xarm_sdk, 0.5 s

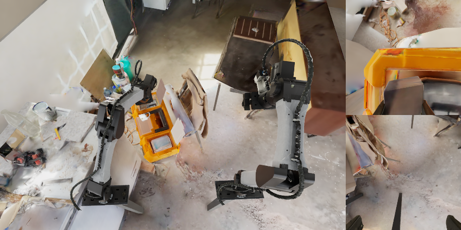R 275 -357 310, 44 -1 -90, -1 -100 1, 93. L 518 165 40, 42 27 -87, 30 -94 -15, 38. Camera -141 -21 926, 53 0 -85, -4 -100 -3
right.set_servo_cartesian([275.3, -356.9, 310.0, 179.6, -26.2, -0.4])
right.set_gripper_position(850)
left.set_servo_cartesian([517.9, 164.9, 40.3, -170.3, -28.6, 13.3])
left.set_gripper_position(343)

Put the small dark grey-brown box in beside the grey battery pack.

right.set_servo_cartesian([275.2, -356.6, 310.1, 179.6, -26.3, -0.4])
left.set_servo_cartesian([514.2, 166.3, 20.9, -169.5, -26.9, 12.9])
left.set_gripper_position(0)
